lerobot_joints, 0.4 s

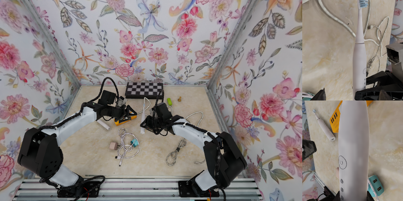R joints 32 92 57 -14 -31 51, 299 -15 118, 20 73 -65, -4 -66 -75, 25. L joints -22 97 71 -29 39 -41, 347 50 155, 18 -75 -64, 2 -65 76, 60. Camera -57 -57 796, 63 -1 -77, 0 -100 1
{"right_j1.pos": 31.9, "right_j2.pos": 92.3, "right_j3.pos": 57.1, "right_j4.pos": -14.3, "right_j5.pos": -31.3, "right_j6.pos": 50.9, "right_grip.pos": 27, "left_j1.pos": -22.0, "left_j2.pos": 97.1, "left_j3.pos": 71.4, "left_j4.pos": -29.3, "left_j5.pos": 38.7, "left_j6.pos": -41.0, "left_grip.pos": 66}

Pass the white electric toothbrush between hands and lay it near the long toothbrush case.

{"right_j1.pos": 32.2, "right_j2.pos": 92.3, "right_j3.pos": 58.3, "right_j4.pos": -11.8, "right_j5.pos": -32.4, "right_j6.pos": 52.3, "right_grip.pos": 0, "left_j1.pos": -22.3, "left_j2.pos": 97.3, "left_j3.pos": 73.0, "left_j4.pos": -30.1, "left_j5.pos": 40.3, "left_j6.pos": -41.6, "left_grip.pos": 66}
